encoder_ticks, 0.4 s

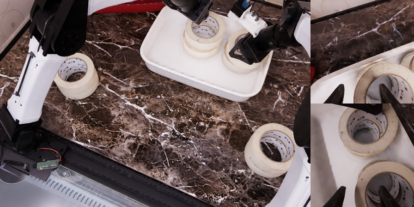R joints 19 119 96 -46 -29 -51, 446 -113 101, 19 55 -81, 94 -34 -1, 50. L joints -29 131 113 -36 -5 -7, 522 37 103, 55 -20 -81, -34 -94 0, 50. Camera -86 -96 717, 41 18 -89, 40 -92 0
2265,3403,3139,1530,1715,1469,50,1713,3535,3333,1635,1991,1972,50

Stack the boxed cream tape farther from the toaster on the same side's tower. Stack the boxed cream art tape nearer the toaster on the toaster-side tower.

2264,3417,3084,1592,1715,1474,47,1713,3548,3270,1693,1991,1972,47
